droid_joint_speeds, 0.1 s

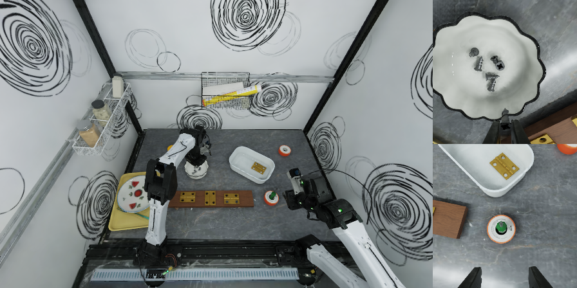R joints 18 42 50 -61 3 4, 199 -249 194, 59 13 -80, 22 -97 0, 45. L joints -20 124 111 -77 0 18, 397 163 100, 2 -1 -100, -60 -80 0, 12. Camera -122 74 900, 64 -2 -77, 0 -100 2

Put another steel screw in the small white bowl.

[0.00, 0.00, 0.00, 0.00, 0.00, 0.00, 0.50, 0.08, 0.29, 0.26, 0.03, 0.00, 0.07, 0.88]
